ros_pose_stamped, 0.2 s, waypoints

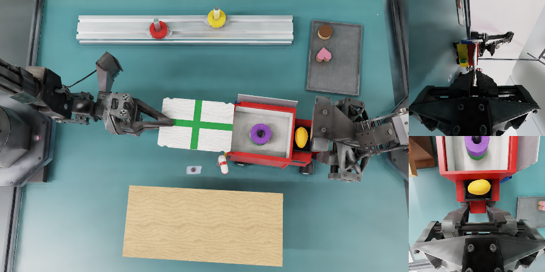R -15 -209 49, 5 41 -91, 99 -13 0, 40. L 21 92 113, -10 -99 -6, 0 -6 100, 3. Camera -167 -9 796, 23 4 -97, 1 -100 -4
right_pose: {position: {x: -0.0149, y: -0.2090, z: 0.0490}, orientation: {x: -0.735, y: -0.645, z: -0.158, w: 0.138}}
right_gripper: {position: 0.0399}
left_pose: {position: {x: 0.0208, y: 0.0922, z: 0.1131}, orientation: {x: 0.728, y: -0.035, z: -0.034, w: 0.683}}
left_gripper: {position: 0.0025}

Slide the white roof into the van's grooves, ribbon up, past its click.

right_pose: {position: {x: -0.0149, y: -0.2092, z: 0.0490}, orientation: {x: -0.734, y: -0.646, z: -0.159, w: 0.137}}
right_gripper: {position: 0.0243}
left_pose: {position: {x: 0.0208, y: 0.0842, z: 0.1124}, orientation: {x: 0.725, y: -0.036, z: -0.034, w: 0.687}}
left_gripper: {position: 0.0000}
